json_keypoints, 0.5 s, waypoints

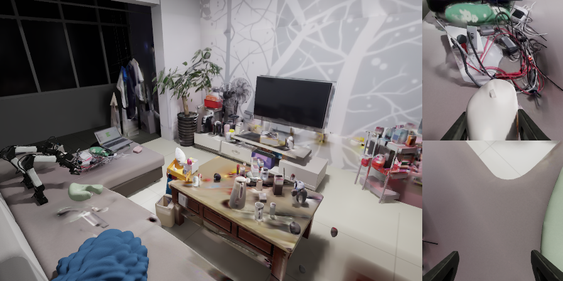R 375 -221 157, 58 -20 -79, -57 -79 -22, 81. L 379 227 216, 80 10 -59, 14 -99 3, 53. Camera -313 -2601 1367, 71 59 -39, 64 -77 0
{"right": {"points": [306.1, -197.6, 251.9, 404.3, -181.4, 168.0, 346.6, -261.4, 145.9]}, "left": {"points": [282.2, 214.9, 286.5, 383.8, 190.6, 217.0, 373.5, 262.9, 215.1]}}

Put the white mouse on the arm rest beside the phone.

{"right": {"points": [306.1, -197.6, 251.9, 404.5, -181.1, 168.1, 346.3, -261.7, 145.8]}, "left": {"points": [304.9, 403.7, 341.4, 398.2, 387.7, 265.9, 398.2, 419.6, 265.9]}}
